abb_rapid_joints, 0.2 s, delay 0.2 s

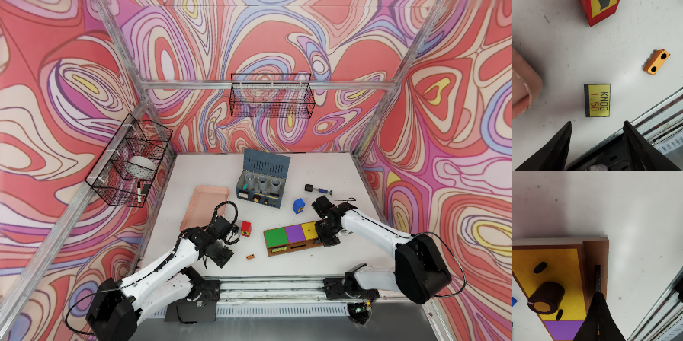R joints 25 77 43 -56 0 105, 176 -222 47, -1 0 -100, -99 -16 0, 3. L joints -39 54 32 -57 0 2, 120 202 58, 12 -11 -99, -65 -76 0, 62. Camera -121 64 886, 64 -1 -77, -1 -100 0
T_ROB_R: MoveAbsJ [25.0,76.8,42.5,-56.1,0.1,104.9], vmax, fine, tool0;
T_ROB_R: g_MoveTo 2.5;
T_ROB_L: MoveAbsJ [-38.6,54.0,31.5,-57.3,0.2,2.4], vmax, fine, tool0;
T_ROB_L: g_MoveTo 61.5;

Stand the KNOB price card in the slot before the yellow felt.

T_ROB_R: MoveAbsJ [25.2,75.4,46.0,-62.8,0.2,104.4], vmax, fine, tool0;
T_ROB_R: g_MoveTo 0.0;
T_ROB_L: g_MoveTo 61.7;
